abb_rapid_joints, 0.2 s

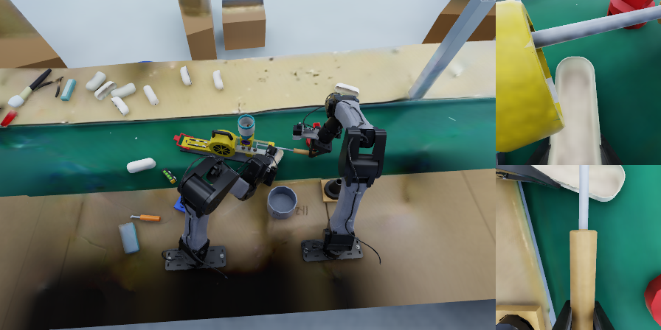R joints -6 115 90 -74 -19 -83, 346 -209 69, -12 34 -93, 95 -22 -21, 18. L joints -43 109 38 34 -4 -5, 333 -55 6, 64 -49 -59, -59 -81 2, 35. Camera -193 49 982, 48 -1 -88, -6 -100 -2
T_ROB_R: MoveAbsJ [-6.3,114.7,89.9,-74.1,-18.6,-83.1], vmax, fine, tool0;
T_ROB_R: g_MoveTo 17.7;
T_ROB_L: MoveAbsJ [-42.8,108.7,38.5,34.4,-4.5,-5.5], vmax, fine, tool0;
T_ROB_L: g_MoveTo 35.4;

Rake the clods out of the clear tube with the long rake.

T_ROB_R: MoveAbsJ [-3.0,115.5,90.2,-72.7,-21.7,-79.5], vmax, fine, tool0;
T_ROB_R: g_MoveTo 0.0;
T_ROB_L: MoveAbsJ [-41.9,107.9,37.2,34.6,-4.1,-4.2], vmax, fine, tool0;
T_ROB_L: g_MoveTo 0.0;
